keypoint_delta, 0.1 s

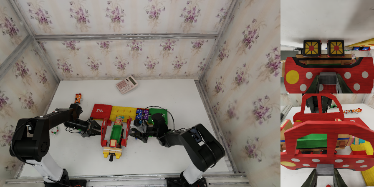R -39 799 383, -91 38 15, 17 0 99, 28. L -216 796 386, 86 51 -5, 7 -1 100, 28. Camera 878, 1 76 65, 100 -1 0

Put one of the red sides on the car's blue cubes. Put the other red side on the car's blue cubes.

R499499498503498526494498472 L502501499498500473501499528
